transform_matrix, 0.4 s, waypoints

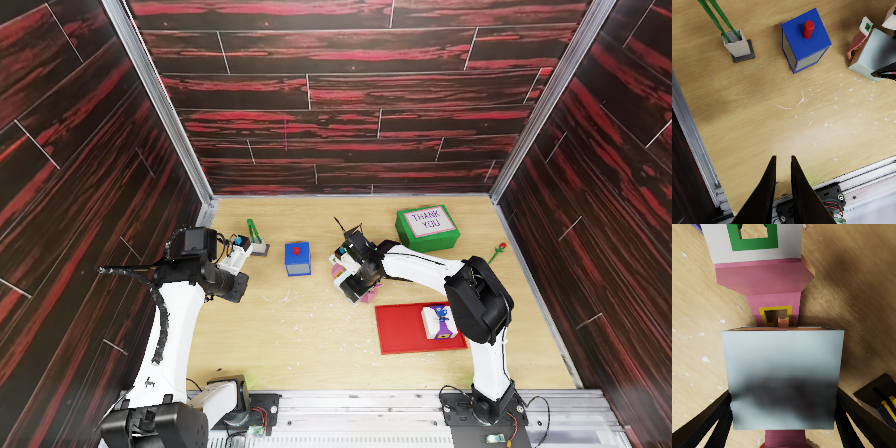R 328 -9 35, 20 19 -96, 69 -73 0, 91. L 245 301 191, 38 -15 -91, -36 -93 1, 18. Camera -123 50 883, 64 1 -77, 0 -100 -1
right matrix: 0.699 0.688 0.195 0.328 0.661 -0.726 0.190 -0.009 0.273 -0.004 -0.962 0.035; gripper: 0.091
left matrix: 0.852 -0.357 0.383 0.245 -0.323 -0.934 -0.152 0.301 0.412 0.006 -0.911 0.191; gripper: 0.018

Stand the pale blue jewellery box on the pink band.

right matrix: 0.857 0.465 0.222 0.318 0.451 -0.886 0.112 -0.012 0.248 0.004 -0.969 0.033; gripper: 0.088
left matrix: 0.852 -0.357 0.382 0.245 -0.323 -0.934 -0.153 0.302 0.411 0.007 -0.912 0.191
